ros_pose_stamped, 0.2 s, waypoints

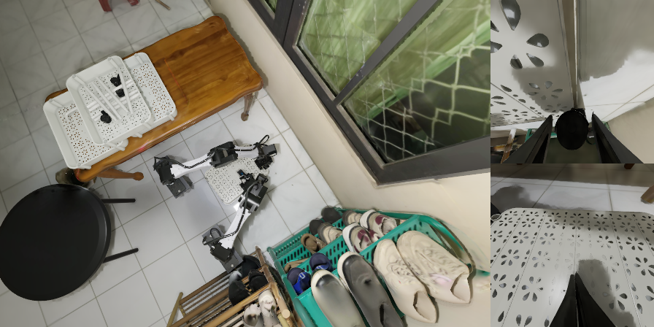R 317 44 72, -9 81 -58, 100 8 -3, 0. L 491 -14 79, 6 -40 -92, 99 -7 10, 52. Camera 236 -124 1402, 12 16 -98, 79 -62 0
right_pose: {position: {x: 0.3171, y: 0.0436, z: 0.0721}, orientation: {x: -0.606, y: -0.648, z: -0.300, w: 0.349}}
right_gripper: {position: 0.0000}
left_pose: {position: {x: 0.4905, y: -0.0143, z: 0.0792}, orientation: {x: 0.722, y: 0.661, z: -0.114, w: 0.171}}
left_gripper: {position: 0.0521}

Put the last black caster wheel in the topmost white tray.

right_pose: {position: {x: 0.3061, y: 0.0315, z: 0.0470}, orientation: {x: -0.632, y: -0.651, z: -0.268, w: 0.323}}
left_pose: {position: {x: 0.4970, y: -0.0161, z: 0.0890}, orientation: {x: 0.719, y: 0.662, z: -0.112, w: 0.178}}
left_gripper: {position: 0.0096}
